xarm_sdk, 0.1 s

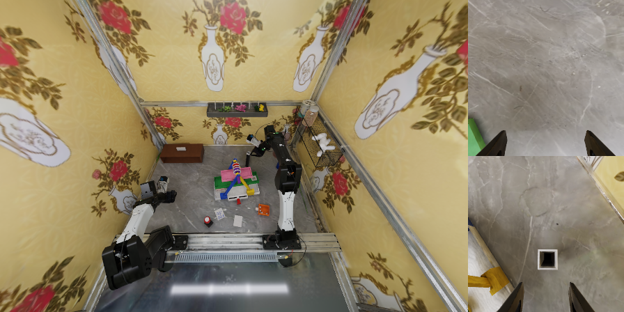R 505 -184 183, 28 52 -81, 87 -49 -1, 44. L 250 350 89, 62 -5 -79, -5 -100 2, 73. Camera -134 -53 893, 65 0 -76, 0 -100 -1
right.set_servo_cartesian([504.9, -184.4, 182.7, -179.1, -36.2, 60.0])
right.set_gripper_position(400)
left.set_servo_cartesian([249.9, 349.9, 89.4, 178.8, -38.1, -2.2])
left.set_gripper_position(657)

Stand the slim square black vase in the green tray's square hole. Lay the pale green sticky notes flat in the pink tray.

right.set_servo_cartesian([505.8, -185.4, 187.6, -180.1, -36.7, 60.4])
left.set_servo_cartesian([245.7, 396.8, 88.1, 180.3, -40.3, 10.8])
left.set_gripper_position(652)
